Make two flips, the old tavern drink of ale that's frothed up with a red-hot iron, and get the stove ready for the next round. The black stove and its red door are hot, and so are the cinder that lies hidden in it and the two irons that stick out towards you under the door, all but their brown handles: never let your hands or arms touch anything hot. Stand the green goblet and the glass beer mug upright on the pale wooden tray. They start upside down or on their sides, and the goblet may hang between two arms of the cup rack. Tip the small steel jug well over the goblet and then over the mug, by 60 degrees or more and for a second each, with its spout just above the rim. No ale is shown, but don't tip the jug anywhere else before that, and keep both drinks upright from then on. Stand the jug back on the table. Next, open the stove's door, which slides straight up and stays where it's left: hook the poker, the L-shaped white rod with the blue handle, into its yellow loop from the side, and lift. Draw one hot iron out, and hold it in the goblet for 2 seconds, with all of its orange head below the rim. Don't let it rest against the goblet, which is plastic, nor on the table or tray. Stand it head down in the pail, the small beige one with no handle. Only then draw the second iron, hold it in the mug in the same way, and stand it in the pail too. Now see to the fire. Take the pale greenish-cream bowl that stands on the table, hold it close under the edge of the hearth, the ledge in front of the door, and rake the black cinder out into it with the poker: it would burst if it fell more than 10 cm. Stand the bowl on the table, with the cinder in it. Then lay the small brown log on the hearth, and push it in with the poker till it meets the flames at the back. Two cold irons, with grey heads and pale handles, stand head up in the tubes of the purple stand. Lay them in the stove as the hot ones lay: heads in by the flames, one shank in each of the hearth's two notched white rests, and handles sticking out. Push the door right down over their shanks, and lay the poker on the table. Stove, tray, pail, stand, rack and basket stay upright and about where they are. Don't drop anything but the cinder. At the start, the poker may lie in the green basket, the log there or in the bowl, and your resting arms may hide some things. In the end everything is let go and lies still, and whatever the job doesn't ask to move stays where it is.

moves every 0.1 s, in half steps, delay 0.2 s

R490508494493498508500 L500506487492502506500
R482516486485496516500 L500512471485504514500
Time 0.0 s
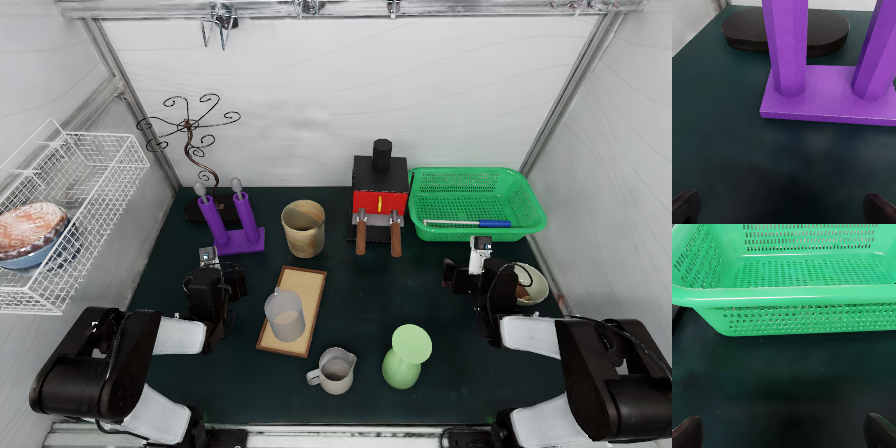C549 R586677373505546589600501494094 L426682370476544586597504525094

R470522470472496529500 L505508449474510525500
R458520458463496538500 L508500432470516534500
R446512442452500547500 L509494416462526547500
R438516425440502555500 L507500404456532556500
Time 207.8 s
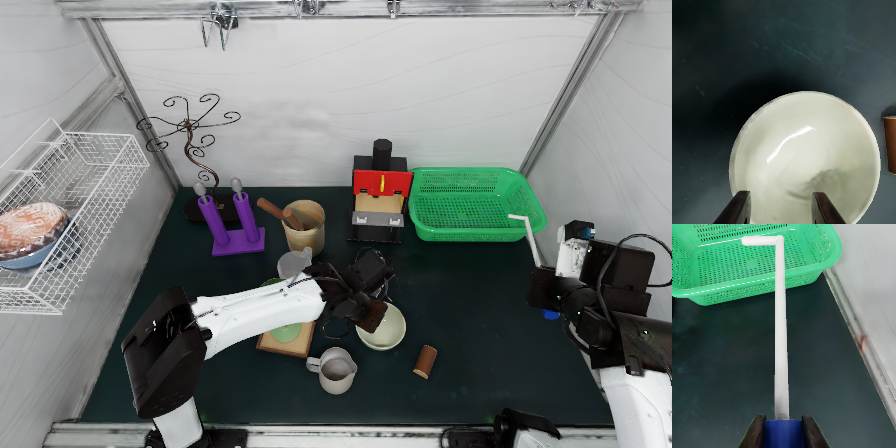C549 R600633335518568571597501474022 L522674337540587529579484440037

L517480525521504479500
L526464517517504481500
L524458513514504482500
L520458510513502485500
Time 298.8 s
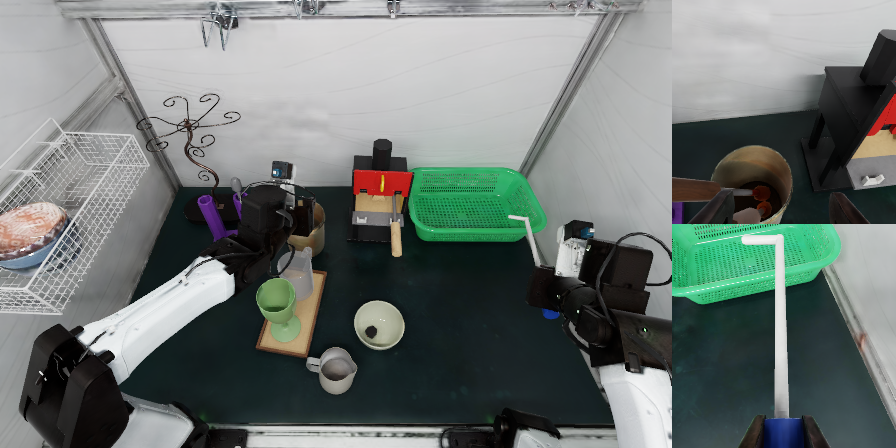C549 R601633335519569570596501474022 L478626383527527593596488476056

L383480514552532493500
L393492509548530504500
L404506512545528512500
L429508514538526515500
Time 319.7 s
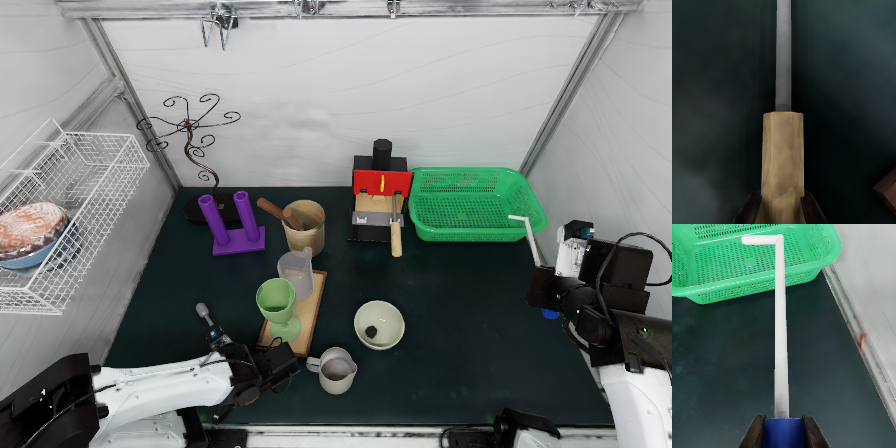C549 R601633335519569570596501474022 L445694316463581546576497566022

L489470492496500506490
L490446494496500506490
L496426497
L497406504504502505490
L492400506508504512490
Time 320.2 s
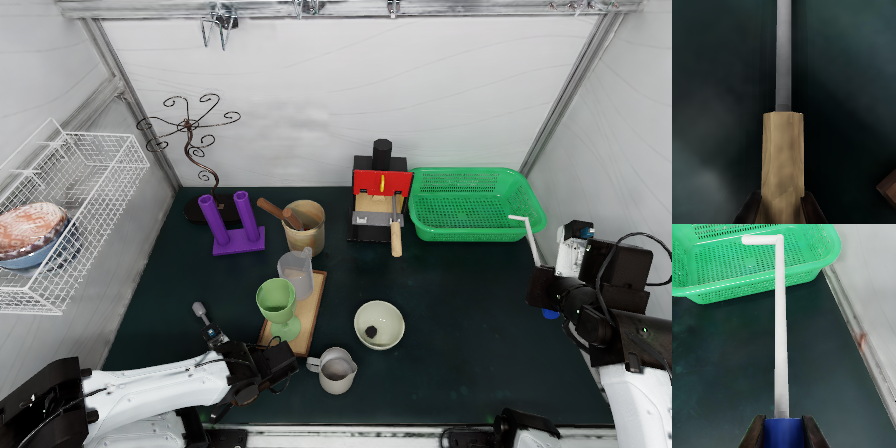C549 R601633335519569570596501474022 L444689315463581545575498566022

L493382512514516524490
L498366519520526537490
L507352523526538545490
L511346523529544551490
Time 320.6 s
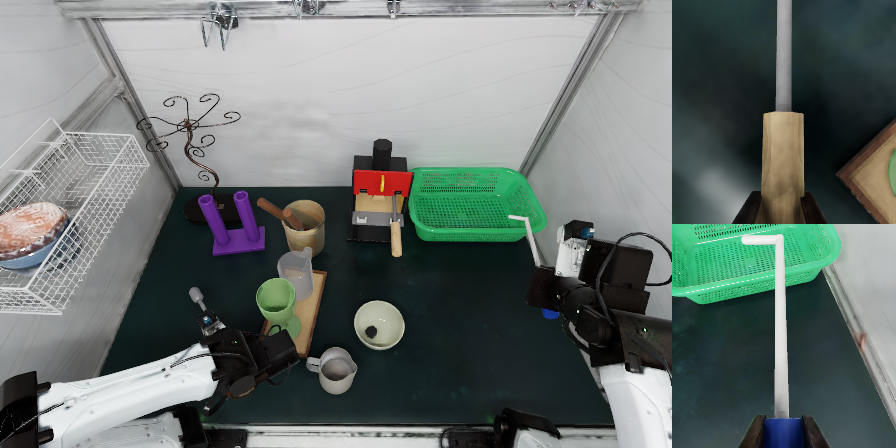C549 R601633335519569570596501474022 L447673317462577551579498561022

L522352523528550555490
L535356523527554556490
L565376525522554547490
L592392525521554539490
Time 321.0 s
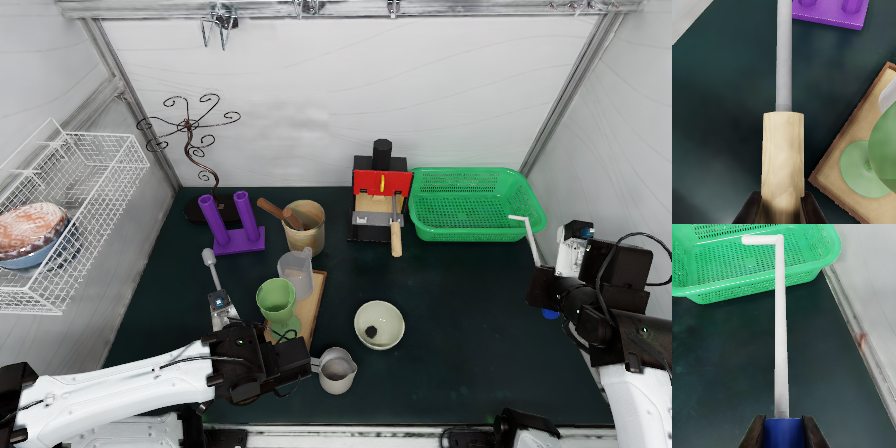C549 R601633335519569570596501474022 L455653320464562570591508540022

L619426521510550526490
L634452516501546515490
L652480516487536500490
L665498517478530486490
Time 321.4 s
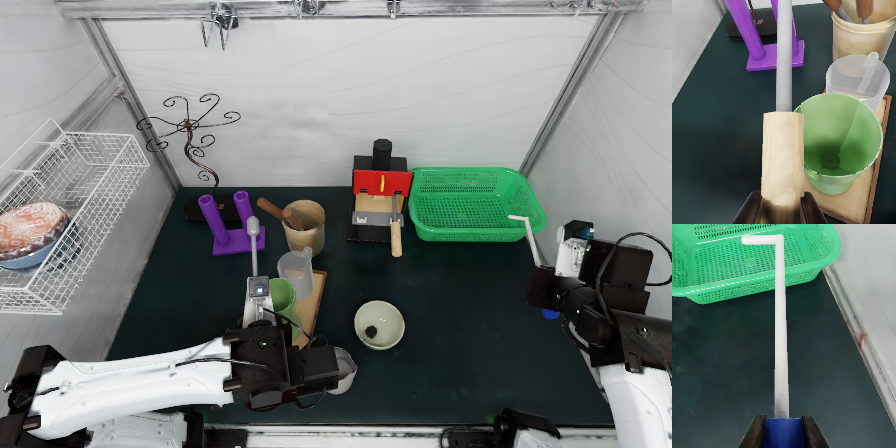C549 R601633335519569570596501474022 L472642322475555580596521516022

L671518516467524473490
L671532514460522466490
L654534522456518463490
L644530524458516462490
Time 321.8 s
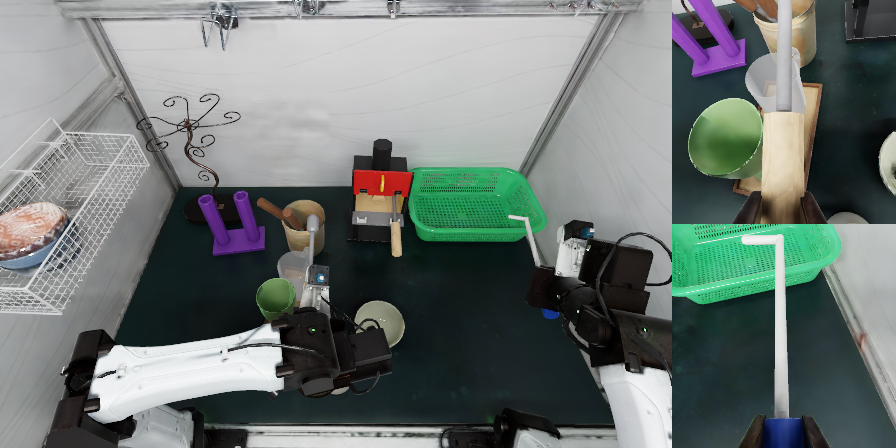C549 R601633335519569570596501474022 L497644324488566574599516502022

L619520532467514467490
L601512536475514470490
L566502533485508478490
L542494529492504484490
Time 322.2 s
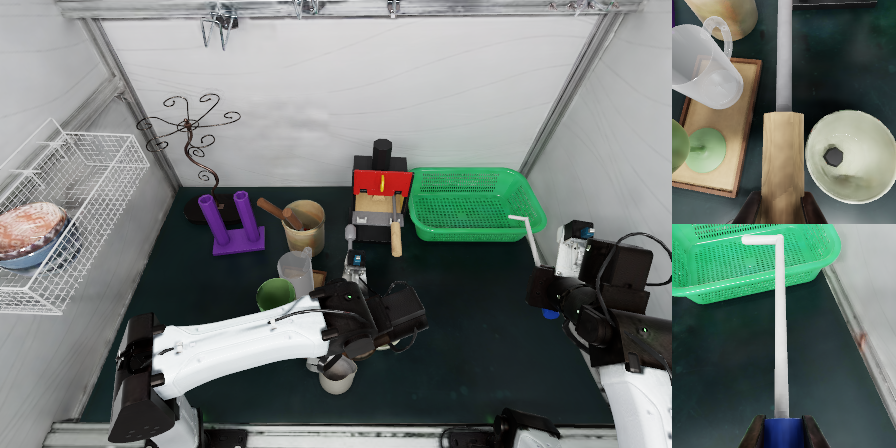C549 R601633335519569570596501474022 L513650330499580560600505496022

L531486518498504487490
L527484509501504488490
L527484505501504488490
L527484505501502488490
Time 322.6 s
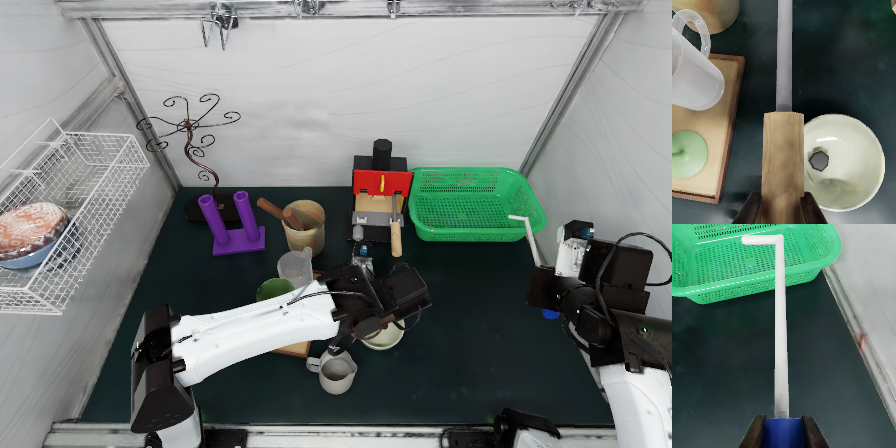C549 R601633335519569570596501474022 L515651333500582557600503496022

L527484505503502488490
L525484506503502488490
L520488506502502490490
L515492504501502493490
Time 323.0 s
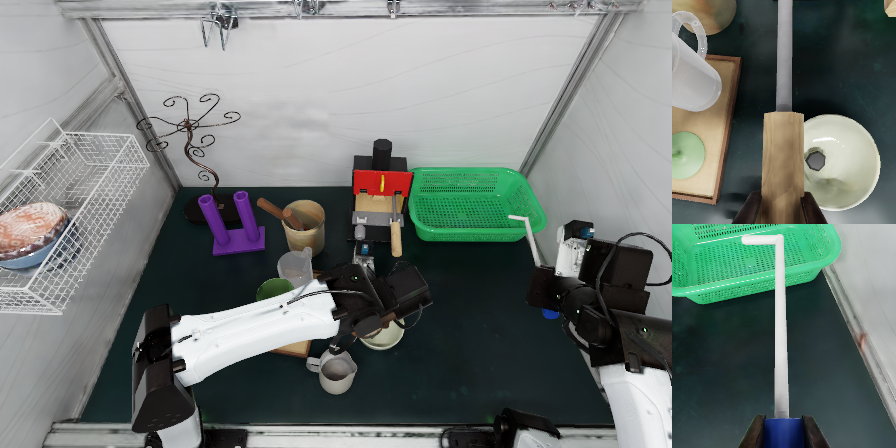C549 R601633335519569570596501474022 L516650333502582557600501495022

L510494502
L504500500
hold
hold
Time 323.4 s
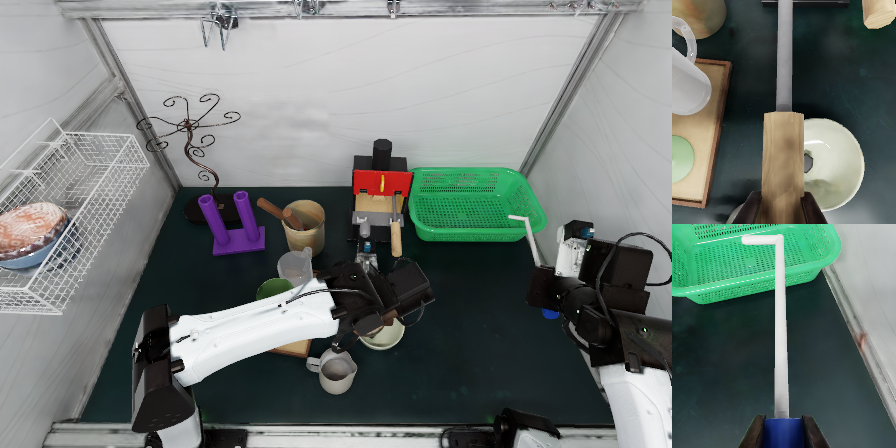C549 R601633335519569570596501474022 L518649333505582558600498494022

hold
L505500511
L509500520498502501490
L513498536
L511496546499502498490
